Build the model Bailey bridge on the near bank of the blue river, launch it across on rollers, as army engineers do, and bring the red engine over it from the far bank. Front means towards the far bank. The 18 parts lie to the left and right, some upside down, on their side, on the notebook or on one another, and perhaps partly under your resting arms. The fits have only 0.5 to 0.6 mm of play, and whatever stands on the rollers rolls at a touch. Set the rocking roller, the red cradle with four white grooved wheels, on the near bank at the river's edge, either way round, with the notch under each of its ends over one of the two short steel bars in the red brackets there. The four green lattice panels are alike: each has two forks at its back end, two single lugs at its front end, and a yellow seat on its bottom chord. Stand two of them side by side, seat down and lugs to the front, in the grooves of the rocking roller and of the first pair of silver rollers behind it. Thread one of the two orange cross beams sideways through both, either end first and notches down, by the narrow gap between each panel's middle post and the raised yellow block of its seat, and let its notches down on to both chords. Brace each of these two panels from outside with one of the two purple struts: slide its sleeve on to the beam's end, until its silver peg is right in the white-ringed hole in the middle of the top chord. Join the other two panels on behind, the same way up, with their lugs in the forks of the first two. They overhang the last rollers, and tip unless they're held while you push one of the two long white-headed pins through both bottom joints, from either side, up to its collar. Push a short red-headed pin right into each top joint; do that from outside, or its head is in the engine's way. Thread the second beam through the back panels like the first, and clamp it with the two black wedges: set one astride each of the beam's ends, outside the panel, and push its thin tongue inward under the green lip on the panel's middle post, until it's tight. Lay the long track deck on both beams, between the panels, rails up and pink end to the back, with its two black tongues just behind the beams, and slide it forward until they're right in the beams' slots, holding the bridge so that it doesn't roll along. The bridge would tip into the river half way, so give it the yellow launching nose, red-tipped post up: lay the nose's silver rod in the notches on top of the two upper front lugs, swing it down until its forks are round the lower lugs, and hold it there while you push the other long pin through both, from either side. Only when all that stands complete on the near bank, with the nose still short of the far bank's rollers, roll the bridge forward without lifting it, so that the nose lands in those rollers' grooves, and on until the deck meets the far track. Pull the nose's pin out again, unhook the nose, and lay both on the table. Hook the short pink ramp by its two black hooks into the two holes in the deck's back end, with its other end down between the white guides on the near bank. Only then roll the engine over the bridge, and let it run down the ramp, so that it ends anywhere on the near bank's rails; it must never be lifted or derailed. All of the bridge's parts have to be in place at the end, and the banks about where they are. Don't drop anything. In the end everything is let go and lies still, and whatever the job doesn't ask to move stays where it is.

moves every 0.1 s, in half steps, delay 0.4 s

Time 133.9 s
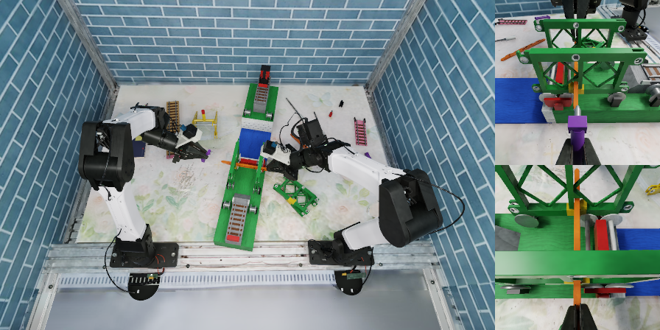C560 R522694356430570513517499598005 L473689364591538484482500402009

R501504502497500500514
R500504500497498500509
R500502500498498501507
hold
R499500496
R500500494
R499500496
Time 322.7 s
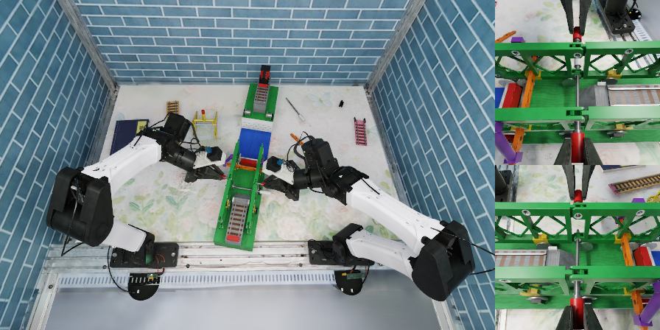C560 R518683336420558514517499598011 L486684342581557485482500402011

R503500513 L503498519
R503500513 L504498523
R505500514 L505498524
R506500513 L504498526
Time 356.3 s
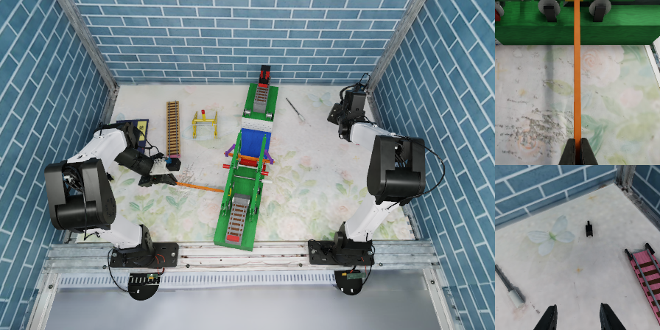C560 R594692416519560577593514466037 L448696342563576488483499402006

R542546564488494495500
R540546564488496495500
R536546562488496495500
R530542556488496495500
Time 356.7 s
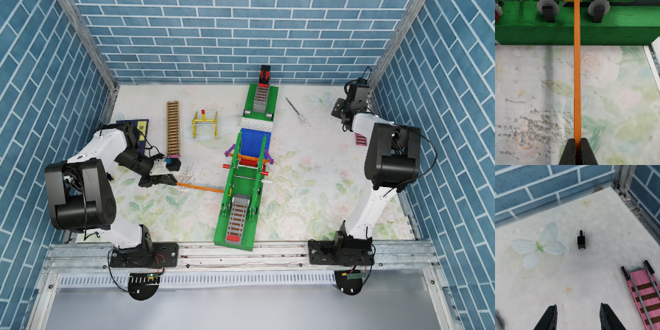C560 R601696426521563575593510465037 L448696342563576488483499402006

R524542548489496496500
R516542539489496496500
R513538539492496497500
R509536532493496498500
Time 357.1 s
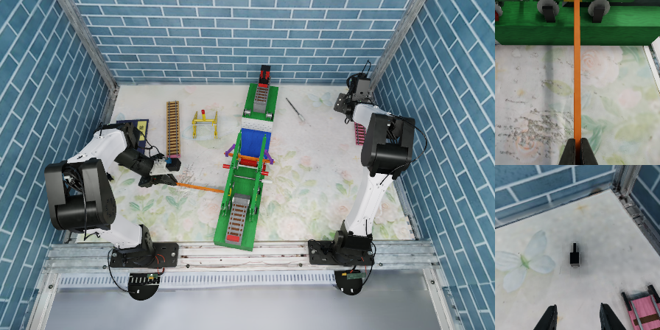C560 R605700436522566571594506465037 L448696342563576488483499402006

R508532527493498498500
R505530524493498498500
R507526526
R507528523
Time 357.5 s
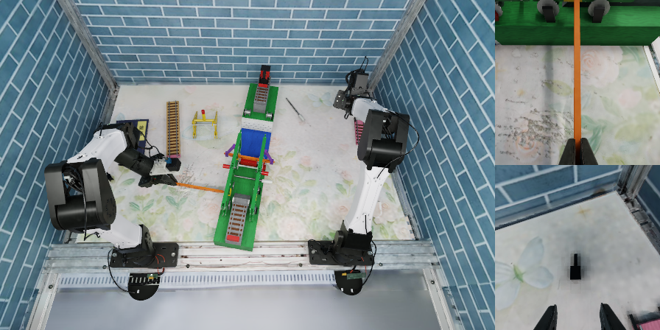C560 R607704442522569569594503466037 L448696342563576488483499402006

R505528524
R503528524
R501524520
R500524516
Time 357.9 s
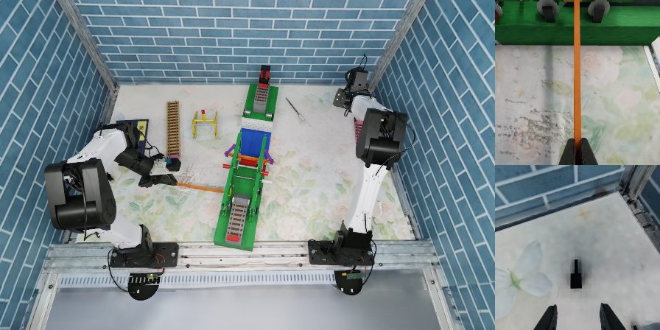C560 R607705444523570568594502466037 L448696342563576488483499402006

R501522513
R501522513
R501522513
R501522513
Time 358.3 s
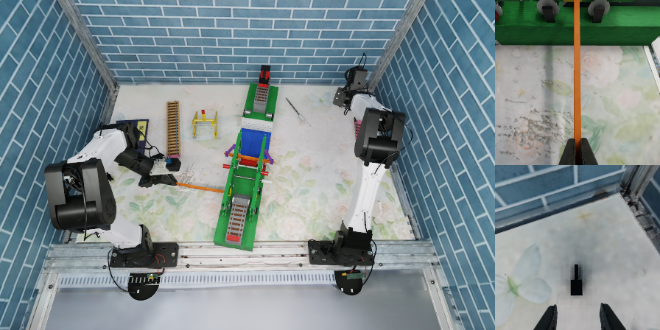C560 R608705446523570567594502466037 L448696342563576488483499402006

R501520510
R500512506
R500500506
R501490507
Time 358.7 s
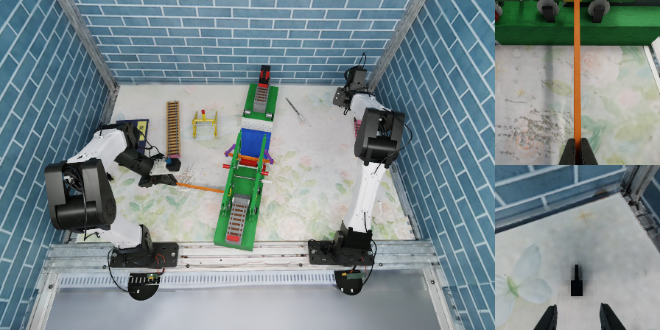C560 R608706447523571567594502466037 L448696342563576488483499402006

R500492506
R500494503
hold
hold
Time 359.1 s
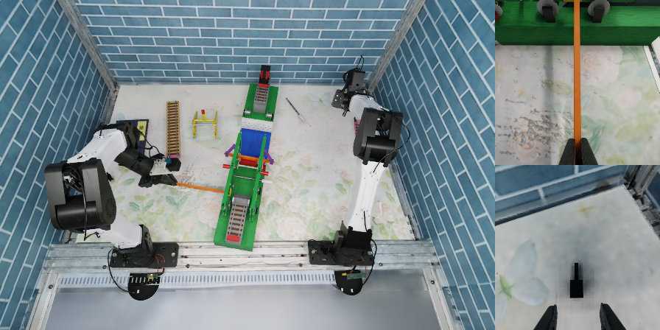C560 R608709447523572566594501466037 L448696342563576488483499402006

R501504504503498500500 L504500505
R502510509 L509500508502500496496
R508524512 L514500509
R509538513 L514502509
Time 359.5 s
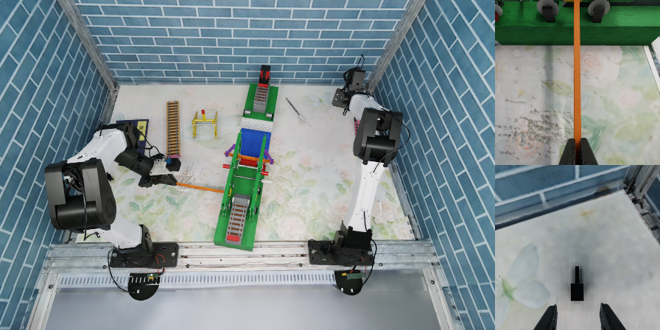C560 R608708447523571567594501466037 L448696342563576488483499402006

R509536511 L512502508
R508530509 L508502506
R508518509 L504504505
R509510511 L504504505
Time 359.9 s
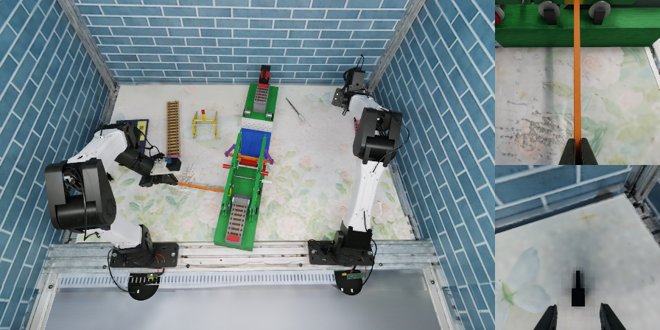C560 R608709449523570568594501467037 L449696342564576488482500402006

R509512511 L503502503
R508516509 L503502503
R507514508
R507514505
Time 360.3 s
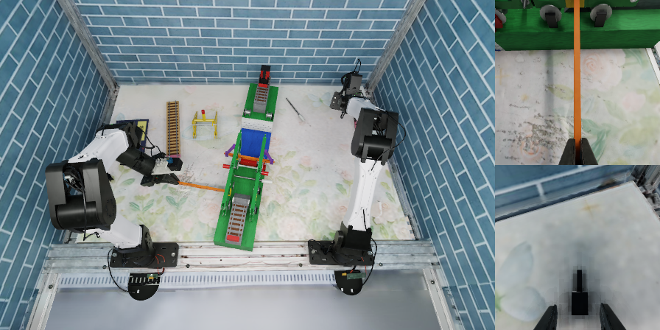C560 R608715450523571567595501468037 L450696343565576489482501402006

R507512505
R507510505
R505510503
R507508502
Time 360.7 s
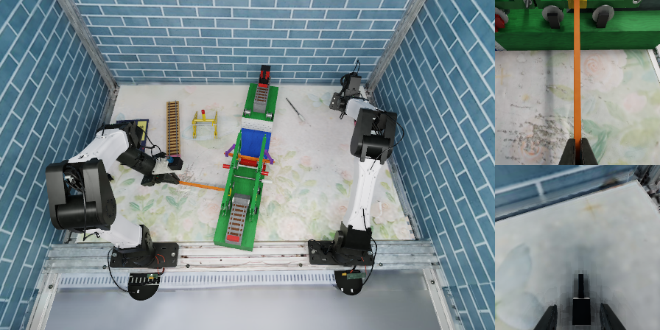C560 R608717451523570567595501468037 L450696343565575489483501402006

R507506502
R506504500
R506504500
R506504500
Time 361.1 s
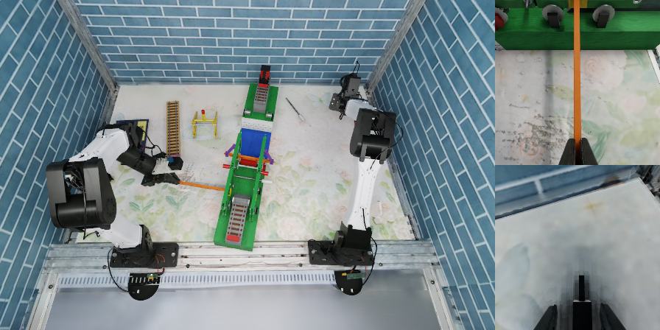C560 R608718451523570568595501468037 L450696343565575489483500401006

R506504500
R506504500
R506502500
R506500500
R504498499
hold
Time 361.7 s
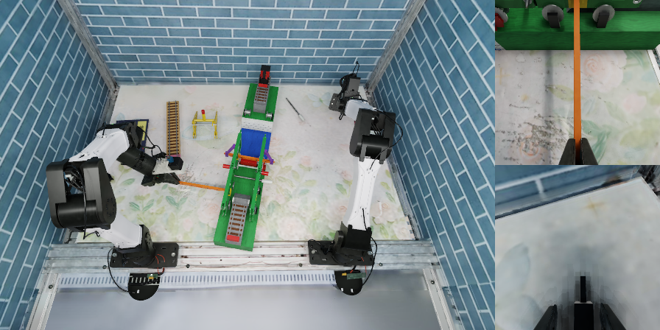C560 R608719452522570568595501468037 L450696343565575489483500401006

hold
hold
hold
R499500498498502501463 L501500502
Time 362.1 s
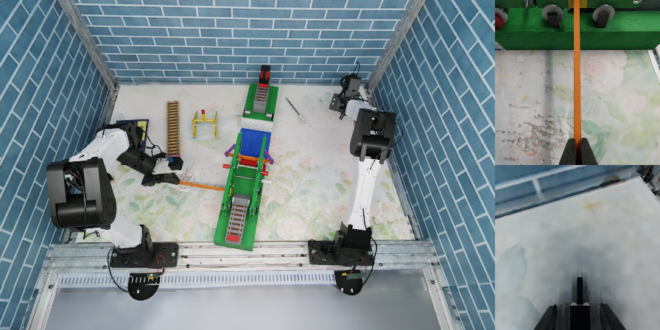C560 R609719452522570568595501468037 L450696343565575489483500401006

R499500498498502501463
R499500498498502501485 L504500502
R499500498500500500487 L504500502
R499500498500500500487 L507500502
R499500498500500500487 L507500502
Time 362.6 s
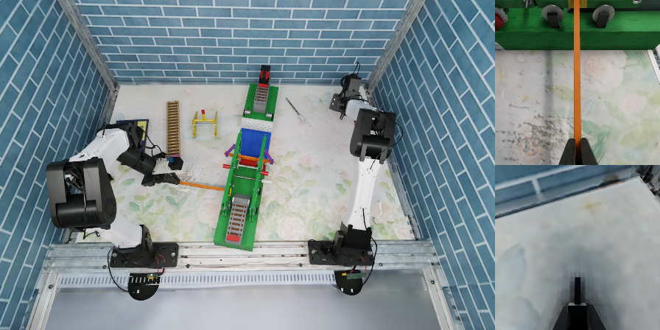C560 R609719452522570568595501468014 L450696343565575488483500402006

L507500499
L507498499
L506498498
L505498496
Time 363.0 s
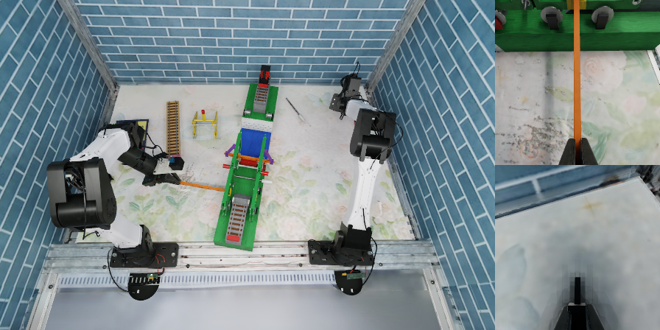C560 R609719452522570568595501468013 L451696343565575488482500402006

L503498497
L502498496
hold
hold
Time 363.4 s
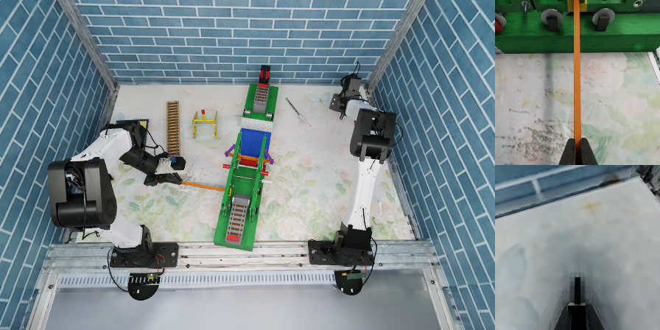C560 R609719452522570568595501468013 L452696343565575488482500402006

hold
hold
hold
hold
hold
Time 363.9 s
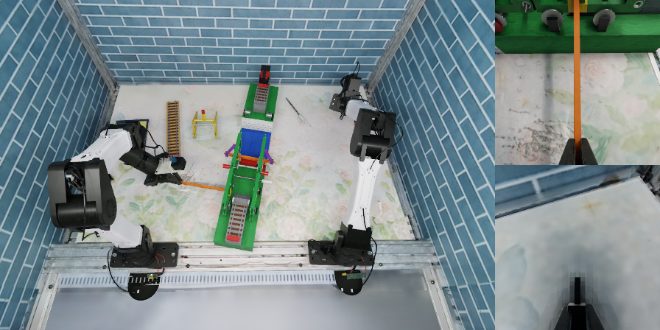C560 R609719452522570568595501468013 L452696343565575488482500402006

hold
hold
L501500502
L504500502
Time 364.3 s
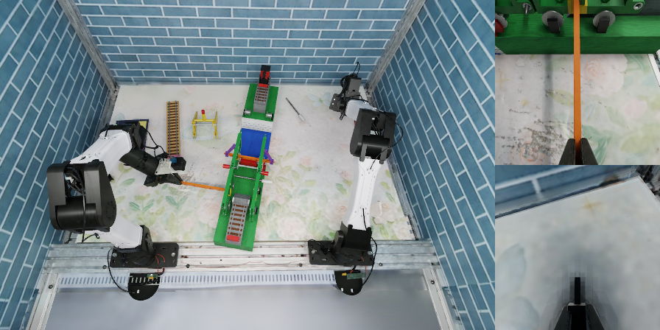C560 R609719452522570568595501468013 L453696343565575489483500402006

L510500502
L514500501
L517500501
L516500500
L520500501
L523500502
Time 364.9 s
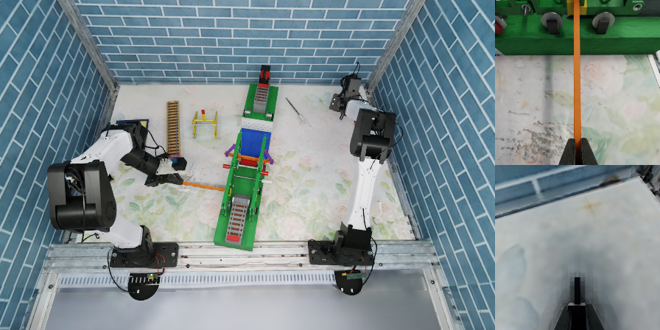C560 R609719452522570568595501468013 L453696342565575488482500402006

L528500502502500499495
L530500501
L533500501
L534500502
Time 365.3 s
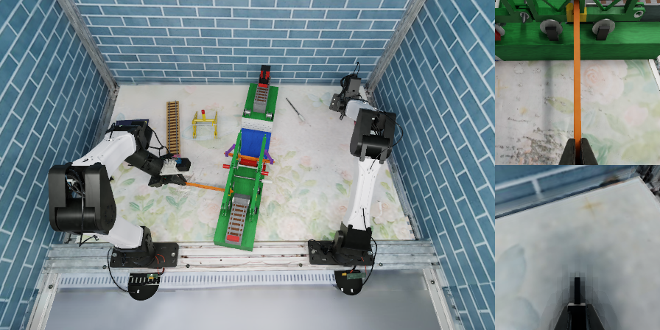C560 R609719452522570568595501468013 L456696342565575488482500402006

L535500501
L534500502
L522500504
L521500506502498499496
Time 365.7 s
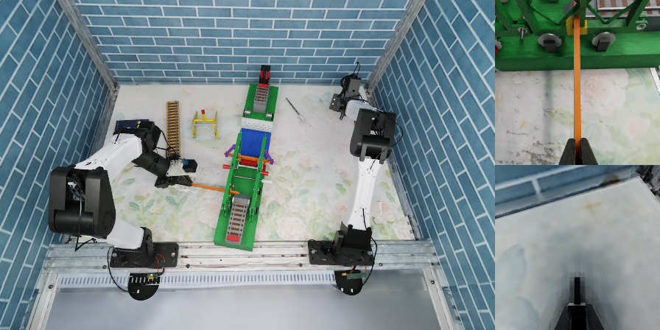C560 R609719452522570568595501468013 L461696341565575487480500402006

L518500505
L521500506
L514500507
L514498507
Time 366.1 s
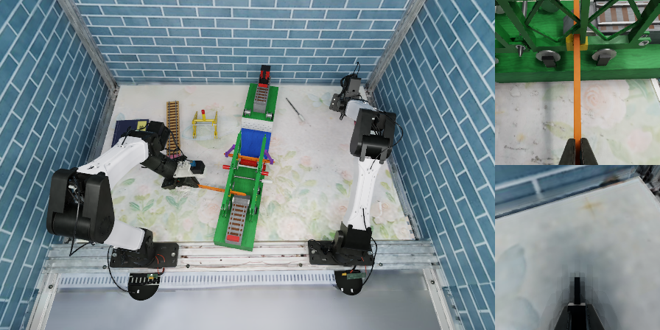C560 R609719452522570568595501468013 L466696340565575487480500402006

L514498504
L514498504
L511498504502500499496
L510500505
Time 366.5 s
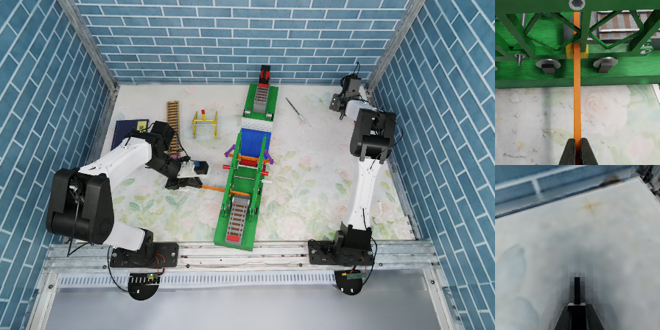C560 R609719452522570568595501468013 L469696340565575487480500402006

L507500505
L505500506
L502500506
L502500506
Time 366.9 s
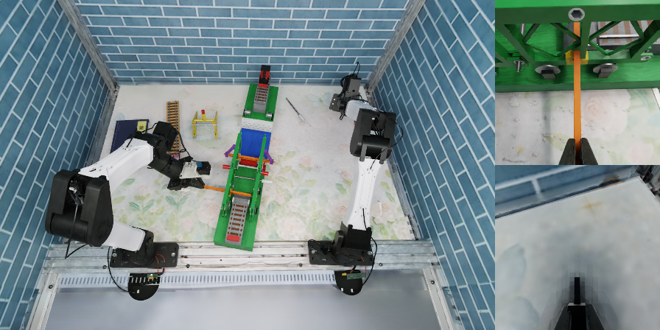C560 R609719452522570568595501468013 L470696339565575487480500402006

L502500506
L502500506
L503500503
L503500503
hold
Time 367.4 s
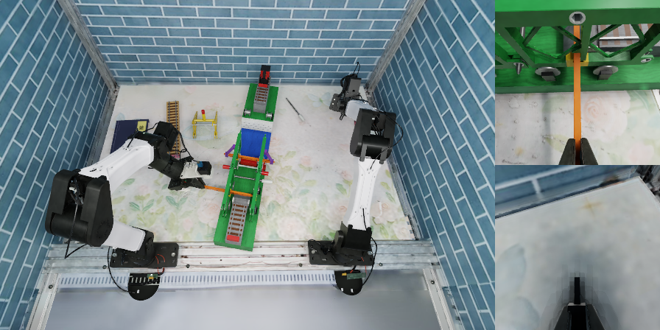C560 R609719452522570568595501468013 L471696339565575487480500402006

hold
hold
hold
hold
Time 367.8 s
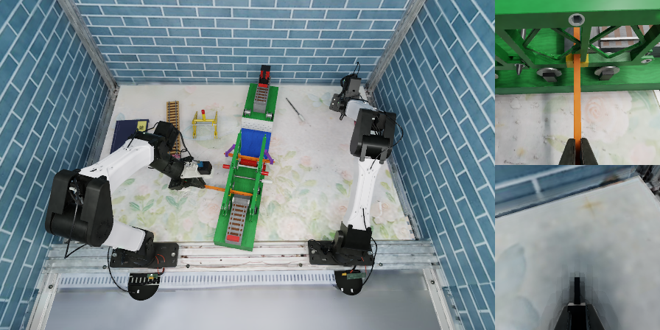C560 R609719452522570568595501468013 L471696340565575487480500402006

hold
hold
L501500502
L504502502
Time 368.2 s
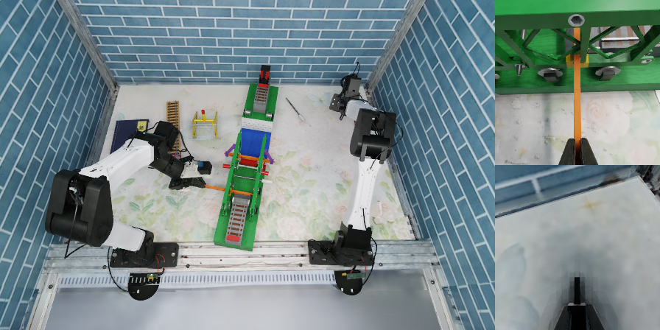C560 R609719452522570568595501468013 L471696340565575487480501402006

L505502503
L507502502
L507502502
L507502502
L506502500
L504502499
hold
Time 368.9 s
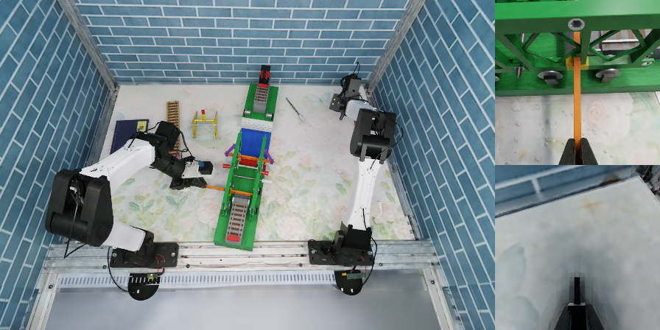C560 R609719452522570568595501468013 L472696340565575487480501402006

hold
hold
hold
hold
